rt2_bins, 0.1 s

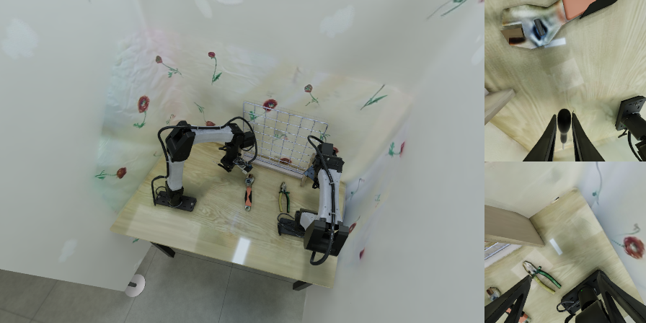R 164 -346 174, 27 -22 -94, -65 -76 -1, 91. L 205 84 85, -14 12 -98, -95 26 16, 19. Camera -369 -120 989, 57 13 -81, 23 -97 0

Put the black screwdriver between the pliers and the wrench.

0 128 128 128 128 128 128 0 125 118 127 126 128 113 255
